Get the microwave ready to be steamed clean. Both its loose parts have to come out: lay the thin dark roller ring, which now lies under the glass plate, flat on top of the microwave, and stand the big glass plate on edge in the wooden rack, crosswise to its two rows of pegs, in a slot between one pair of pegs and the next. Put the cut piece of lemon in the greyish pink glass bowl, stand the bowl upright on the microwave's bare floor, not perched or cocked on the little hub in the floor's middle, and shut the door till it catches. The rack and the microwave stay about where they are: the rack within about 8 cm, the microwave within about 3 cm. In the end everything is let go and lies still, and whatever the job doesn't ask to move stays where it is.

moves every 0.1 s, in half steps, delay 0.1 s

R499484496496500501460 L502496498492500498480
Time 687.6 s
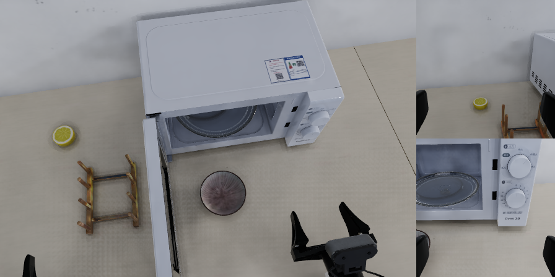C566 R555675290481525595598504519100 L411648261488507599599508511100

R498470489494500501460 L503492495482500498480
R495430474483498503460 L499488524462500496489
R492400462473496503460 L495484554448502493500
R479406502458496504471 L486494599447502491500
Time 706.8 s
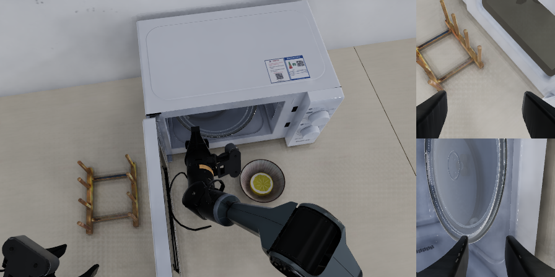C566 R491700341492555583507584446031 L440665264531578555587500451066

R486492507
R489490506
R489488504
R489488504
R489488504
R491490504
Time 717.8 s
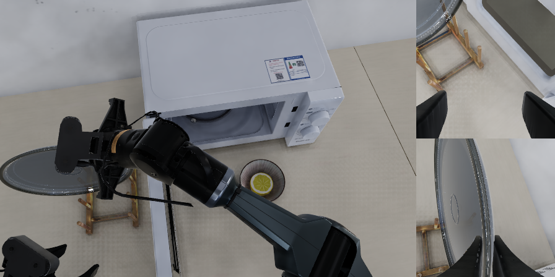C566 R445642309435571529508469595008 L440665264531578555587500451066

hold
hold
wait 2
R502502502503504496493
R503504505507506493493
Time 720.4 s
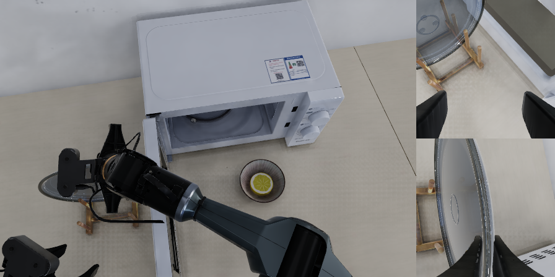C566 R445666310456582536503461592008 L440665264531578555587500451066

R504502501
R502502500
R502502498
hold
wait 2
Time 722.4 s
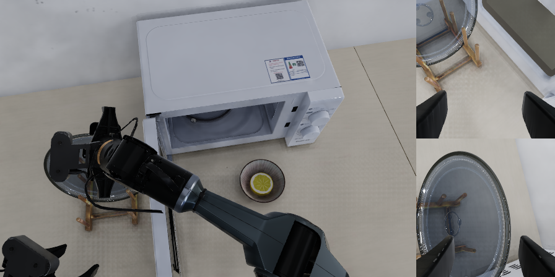C566 R442657316450576541506456590057 L440665264531578555587500451066

R517572495488500479500
R517572495488500479500
R515562495489500483500
R511544496492500488500
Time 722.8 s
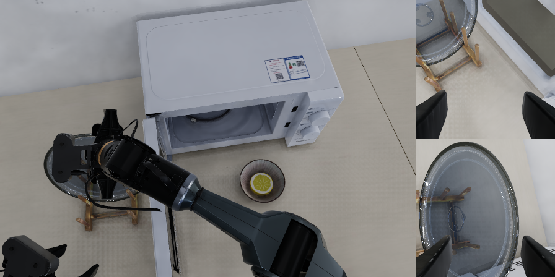C566 R443662316453580539504458591059 L440665264531578555587500451066

R507522497497500493500
R502506498
hold
hold
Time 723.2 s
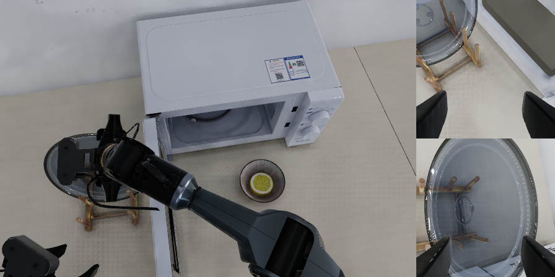C566 R444667315457582537502460592059 L440665264531578555587500451066

hold
R502490502
R507482507504500503500
R516460513507500507500
R523436519510500512500
R534414525512502521470
R541400529513502527470
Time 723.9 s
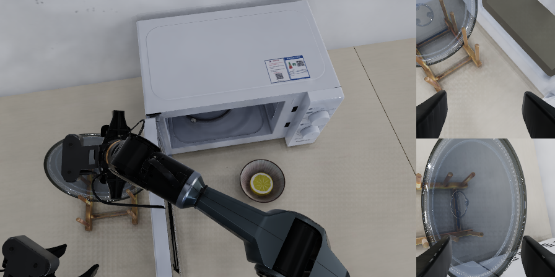C566 R447662317456581538503459591053 L440665264531578555587500451066

R569404531510510539483
R593410533504518548500
R616434532501528555500
R627452530500534559500
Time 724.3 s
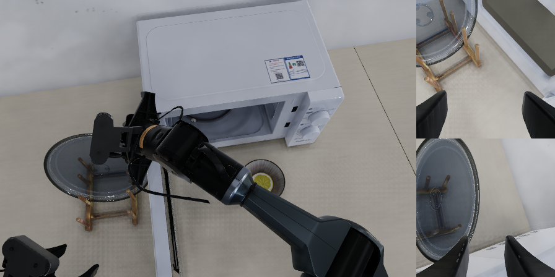C566 R461650321445571544517458589030 L440665264531578555587500451066

R628486524500540559500
R626512522500544559500
R616544522499550553500
R610564523501552547500
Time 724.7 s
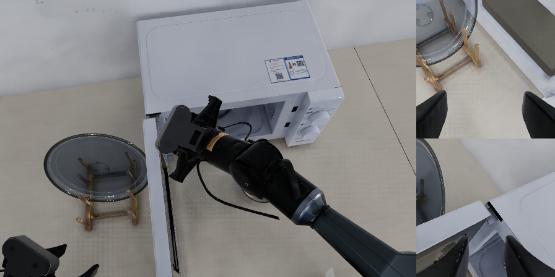C566 R483651324438555556547470583030 L440665264531578555587500451066

R599578526500558541500
R594584529501560537500
R592590541502568531500
R592594551501572527500
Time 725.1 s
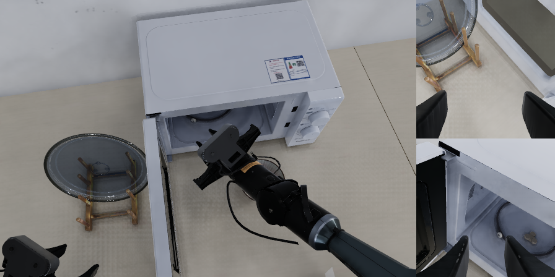C566 R499667327448546572575485564030 L440665264531578555587500451066

R584600556502574521500
R579602555500576518500
R574600558503576517500
R573600560503578515500
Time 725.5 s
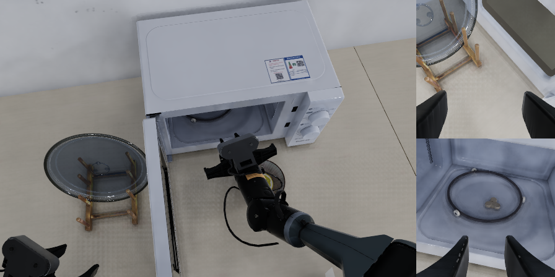C566 R512686335476544587595494529030 L440665264531578555587500451066

R549576578506566511500
R529552598508554510500
R505524603509536506500
R498508602507522504500
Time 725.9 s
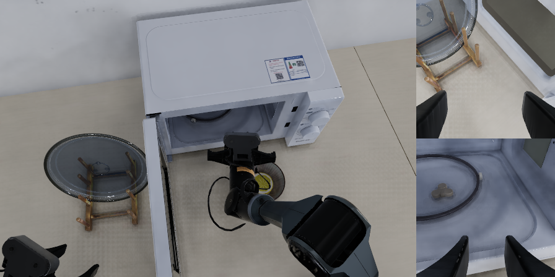C566 R519700344503544590600499497030 L440665264531578555587500451066

R493498594506514499500
R489498592504510499500
R487502581502508498500
R489504573500508500500
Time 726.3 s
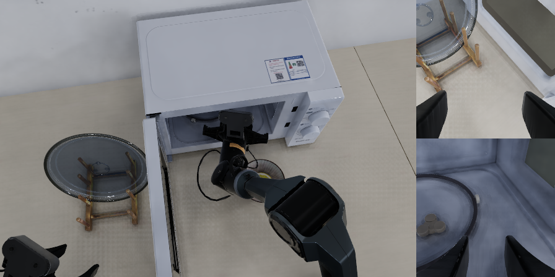C566 R518702362512541590599501486030 L440665264531578555587500451066

R492504560500506500500
R492502549
R495502536500504500500
R497500526
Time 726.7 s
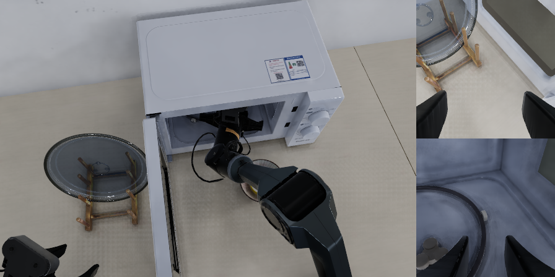C566 R516703371515541590599501483030 L440665264531578555587500451066

R497500516
R498498510
R498498508
R499496506
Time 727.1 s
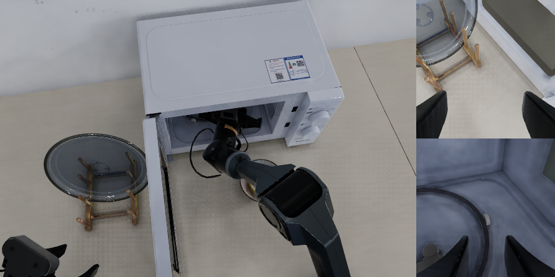C566 R516703373516542589598501482030 L440665264531578555587500451066

R499496506
R501496506
R501498504
hold
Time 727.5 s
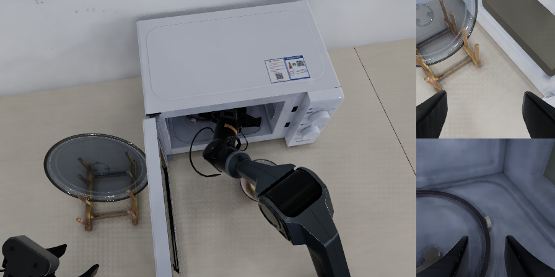C566 R515703374516541590598501482030 L440665264531578555587500451066

hold
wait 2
R501504506
R503508513496500499500
R506514522494500501500
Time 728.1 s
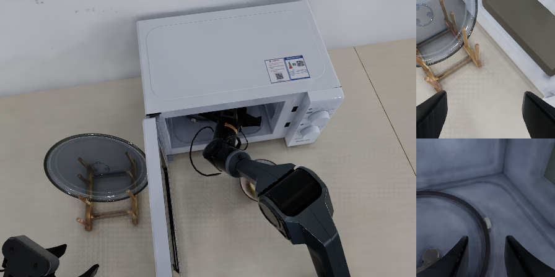C566 R516703374516541590598501482030 L440665264531578555587500451066

R507518526490500500500
R506526520489500502500
R502532511489500502500
R501532504491500502500
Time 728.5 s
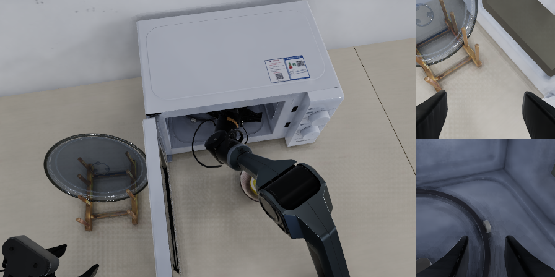C566 R517706378516546587598501481030 L440665264531578555587500451066

R499530504494500501500
R500520502496500501500
R500514502
R500510500
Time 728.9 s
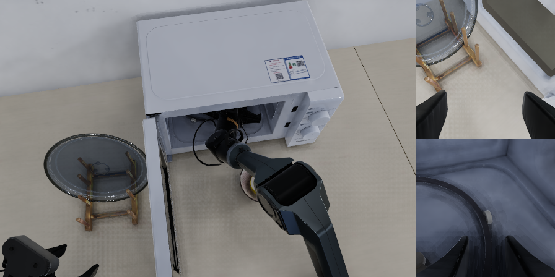C566 R517710379516548586598501481030 L440665264531578555587500451066

R500508500
R500508498496500501470
R500508498496498501470
R501510496496498501484
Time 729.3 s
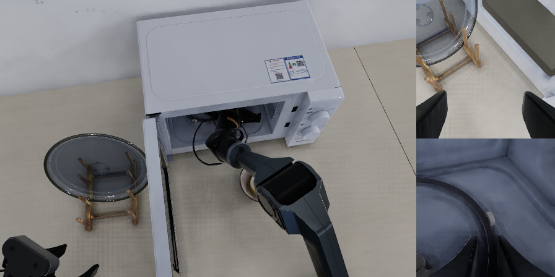C566 R517710379516549586598501481011 L440665264531578555587500451066

R499510496498498500494
R499508496498500500494
R499508496498500500494
R501508496
R501508496
R499508496
R499506496
R501506496
R500506498
R500506498
R498506498
R498506498
R500506498
R500506498
R500504498
R500504498
R498504498
R500504498
R500504498
R500498498
R500490500502500498494
R500476498506500499494
R501462494511500498494
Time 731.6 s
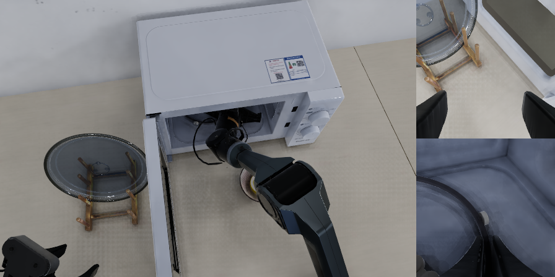C566 R517710379516549586598501481006 L440665264531578555587500451066

R508452483515500497494
R509440475519500498494
R520440451519496498494
R530440435516494499494
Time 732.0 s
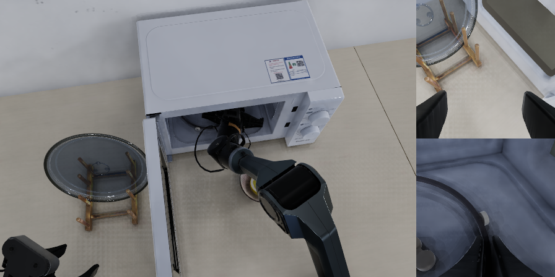C566 R518710374516548586598500482006 L440665264531578555587500451066

R533442421515492499494
R533442421516490501494
R530452412512488500494
R529450416514490503494
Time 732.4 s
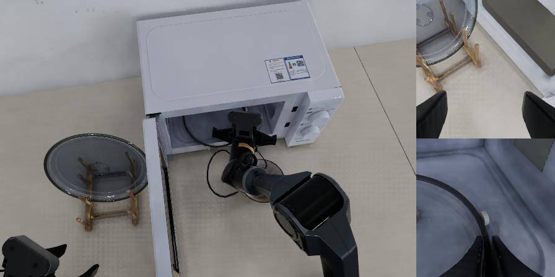C566 R525707358512547587599498487006 L440665264531578555587500451066

R526420411513484505494
R525392407515476507494
R515364407517466508494
R507358406513458509494
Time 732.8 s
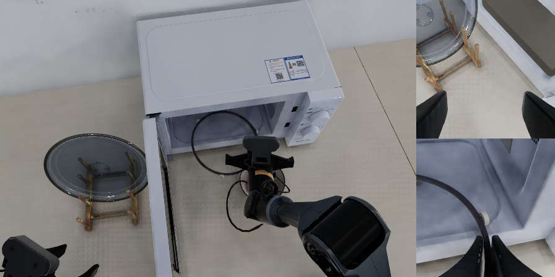C566 R531701339503548587600498498006 L440665264531578555587500451066

R498352410513452509494
R495350413513448505494
R486338448516452503494
R478326477518456502494
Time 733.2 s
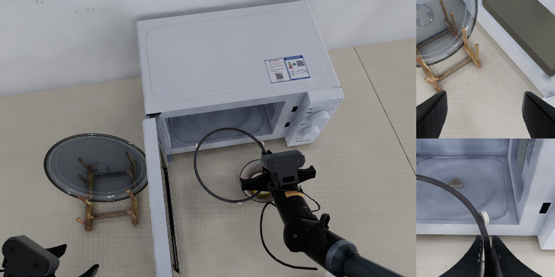C566 R532681323478548585597504523006 L440665264531578555587500451066

R472322529517466497494
R472318566517474495494
R475340603514482493494
R479364624510488490494
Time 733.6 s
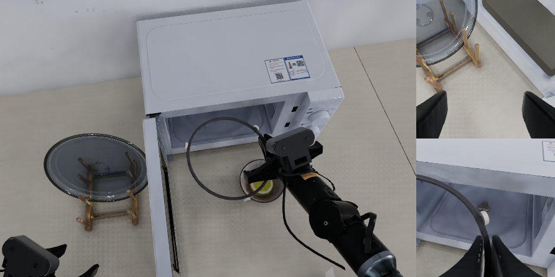C566 R526660326461547579591504542006 L440665264531578555587500451066

R483394642509492487494
R488408649509494487494
R493422656508494489494
R496430656508494489494
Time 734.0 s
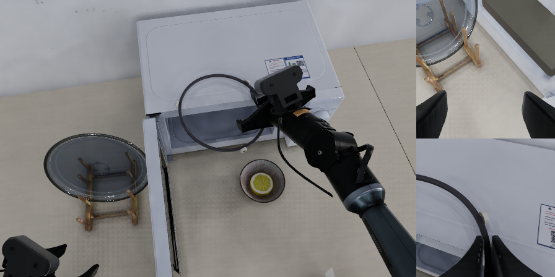C566 R522650345459551576588499548006 L440665264531578555587500451066

R498448657510494492494
R501462655512494490494
R503484627516496493494
R505496597515498495494
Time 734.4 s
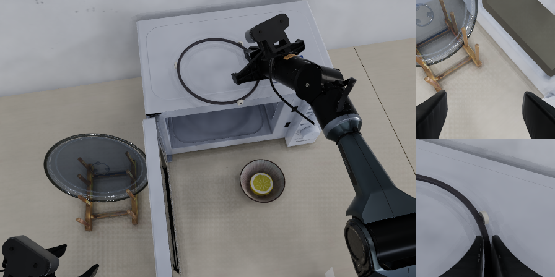C566 R520651374458556571585496553006 L440665264531578555587500451066

R506492560517500497494
R504478542518502502494
R506472530516502501494
R507476526514504501494
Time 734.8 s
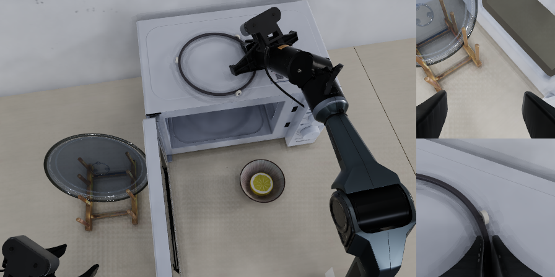C566 R519657382458556571584494554006 L440665264531578555587500451066

R508476522512504500494
R509478518512504500494
R509478516510502500494
R509478514510502500494
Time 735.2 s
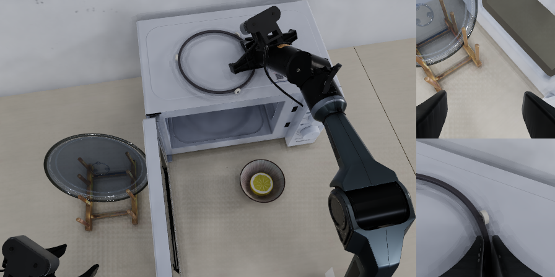C566 R519657384458555573584493554006 L440665264531578555587500451066

R510478512510502500522
R510478512508504500522
R508478512508504500516
R504480509506502501500
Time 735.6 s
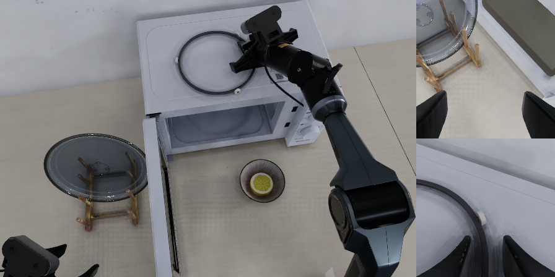C566 R520656384458554573584493553026 L440665264531578555587500451066

R505480507506502499500
R505480507506502499500
R505482505506502499500
R503482505506502499500
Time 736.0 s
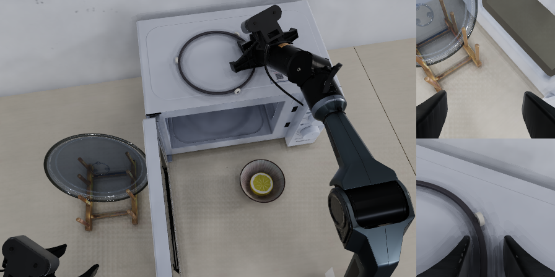C566 R520656385458554573584493553027 L440665264531578555587500451066

R503484505
R502484502
R500486502
R500486502
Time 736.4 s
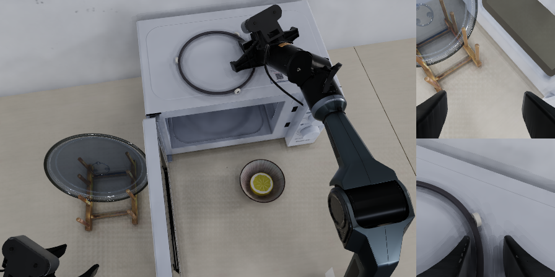C566 R520656385459553574584491553027 L440665264531578555587500451066

R500488500
R498492500
R498494498
R498494498
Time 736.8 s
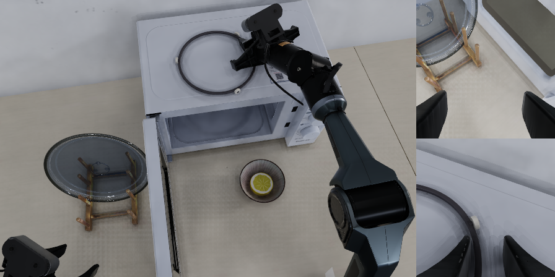C566 R520655386460552575585491552027 L440665264531578555587500451066

R498496498
hold
hold
hold
hold
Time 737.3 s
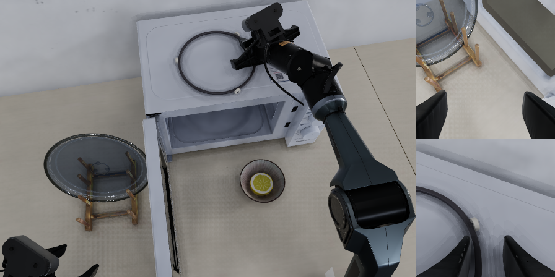C566 R520655385459552575585491552027 L440665264531578555587500451066

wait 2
R501492496
R504484493
R505456475498498498500
R505432458497496495500
R507440414493486472500
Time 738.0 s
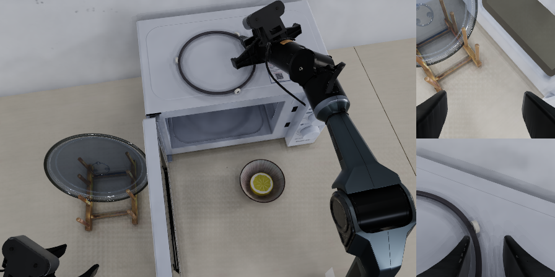C566 R521650384460552575585490552027 L440665264531578555587500451066

R511460376490480449500
R514500352484474427500
R514534344480472418500
R521562349479472412500
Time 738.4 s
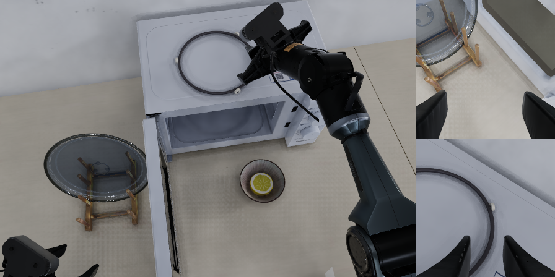C566 R522641365467562571573470561027 L440665264531578555587500451066

R528576355480472410500
R533592368484472411500
R536604377486472411500
R539618390487470414500
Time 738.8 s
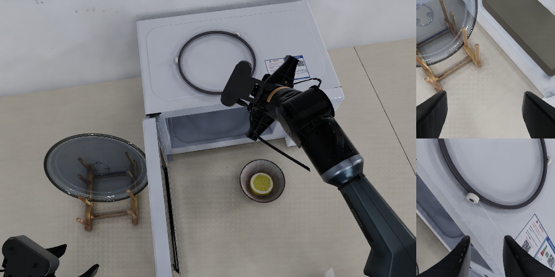C566 R524651341489578561539447575027 L440665264531578555587500451066

R543626399489470416500
R548628406492468419500
R553630411494468421500
R560626418497466424500
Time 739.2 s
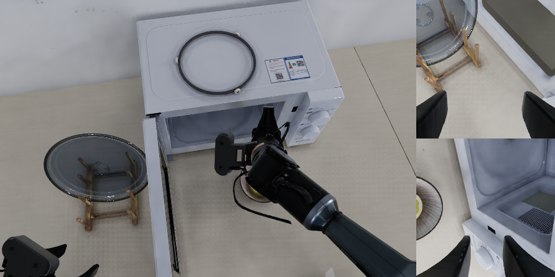C566 R529671324513580558497442581027 L440665264531578555587500451066

R563620423499466426500
R560606435499468434500
R556596444499468443500
R548578455497474453500
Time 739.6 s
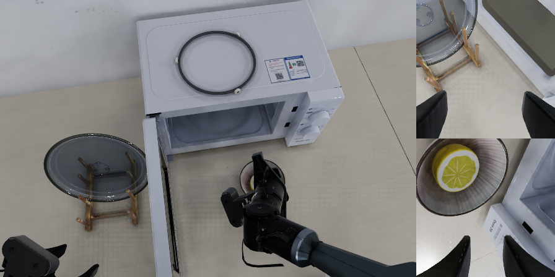C566 R538689311529573562459451577027 L440665264531578555587500451066

R542564464498476461500
R531544476500484471500
R526532483500490480500
R518518491501496486500
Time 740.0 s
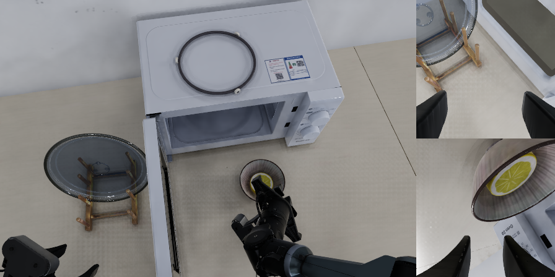C566 R543699305534568565442461571027 L440665264531578555587500451066

R515510495500498490500
R513506497500500492500
R515506497500500492500
R513506498500500492500
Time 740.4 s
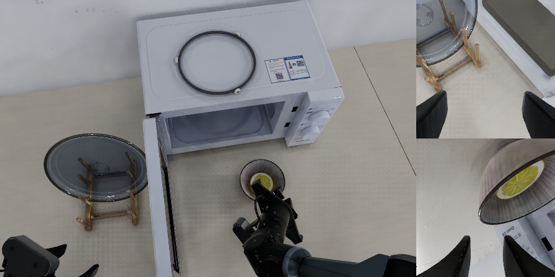C566 R543700305534567566440462570027 L440665264531578555587500451066

R515506499500502492500
R513504498499502494500
R510500500
R506498499
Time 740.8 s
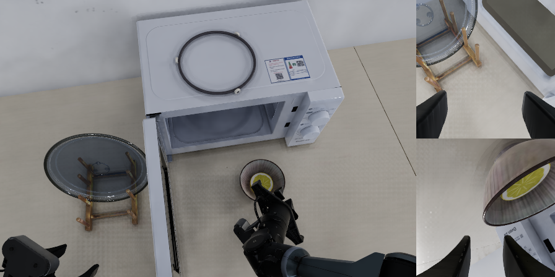C566 R544701304535567566439463570027 L440665264531578555587500451066

R504498501
R504498501
R504498501
hold
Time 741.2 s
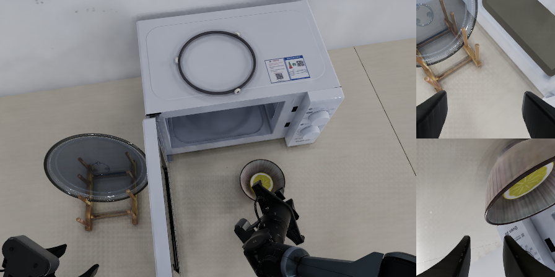C566 R545701304536566566439464570027 L440665264531578555587500451066

hold
hold
R501508506
R502516513500500498500
R500532520
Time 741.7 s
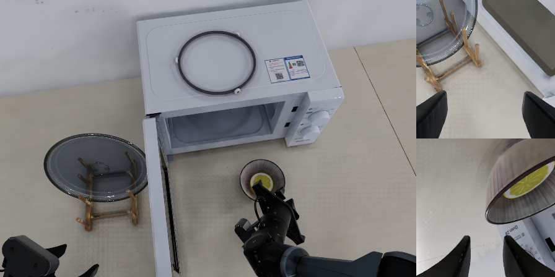C566 R545701305537566566438465570027 L440665264531578555587500451066

R497542526
R493544523
R490540518
R491530514
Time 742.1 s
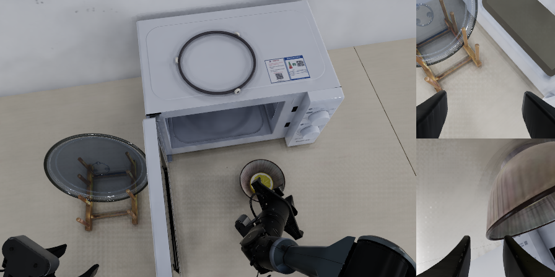C566 R546707308539564566437466570027 L440665264531578555587500451066

R492522511
R493514507
R491508502
R491506502499500506472
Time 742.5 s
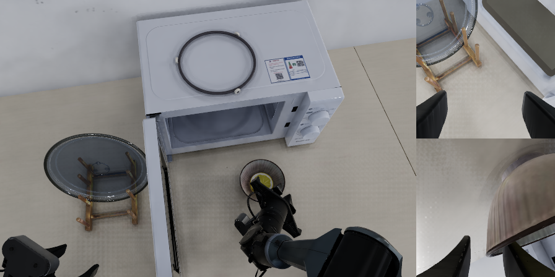C566 R546709310539564566437466570027 L440665264531578555587500451066

R492506500499500506472
R492506500499500506487
R494506499499500504494
R494506499499500504494
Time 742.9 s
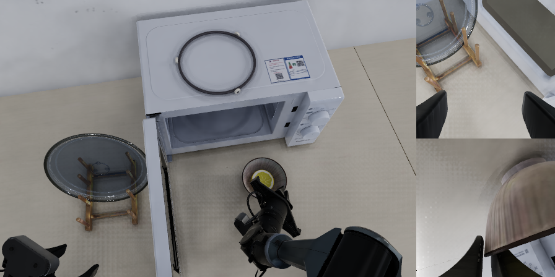C566 R546709310538564566438465570006 L440665264531578555587500451066

R494506499498498502494
R494504499
R496504499
R496504499
R496504499
hold
R500490500 L513500509500506500460
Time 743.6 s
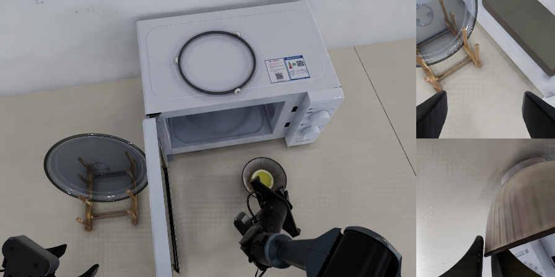C566 R545709310538564567438464570006 L440665264531578555587500451066

R504478501500500498494 L525500517500514500460
R493450505502500502494 L557496540502528500460
R483422511505502507494 L586496558500542498467
R457402542509500508494 L599496565502546498480
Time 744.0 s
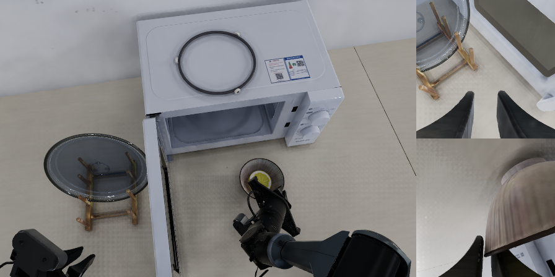C566 R544709310536567566436466569006 L442665266533578553584500446020

R437394571511496504494 L597498563503544496500
R426400591512494500494 L584500550502536498500
R427406599511494496494 L569502541502530498500
R439436606507498495495 L551500529504522499500
